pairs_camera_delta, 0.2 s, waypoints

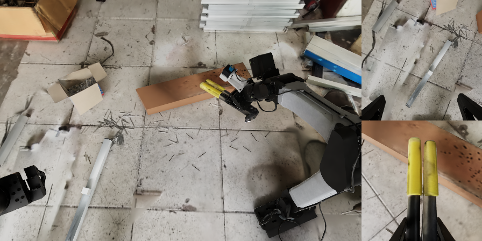R 184 -84 816, -42 6 91, 66 -66 35, 37. L -357 141 490, -19 -2 98, 93 -34 17, 95. Camera 814, 0 -43 -90

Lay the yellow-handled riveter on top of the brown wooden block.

R: position x=-40 y=-50 z=-7 rotation rx=+6.9 ry=-11.6 rz=-16.9 grip=-37
